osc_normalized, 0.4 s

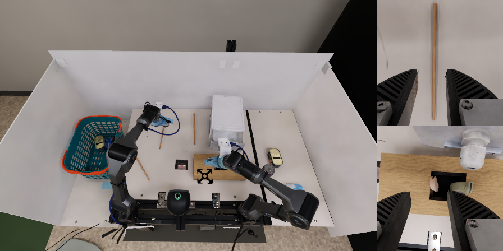R 193 -147 306, 41 10 -91, 8 -99 -8, 45. L 444 161 245, 34 -3 -94, -6 -100 1, 32. Camera -193 -8 1178, 56 1 -83, 1 -100 0

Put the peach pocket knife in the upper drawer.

[0.084, 0.021, -0.289, -0.139, 0.067, 0.019, 0.35, 0.000, 0.000, 0.000, 0.000, 0.000, 0.000, 0.36]
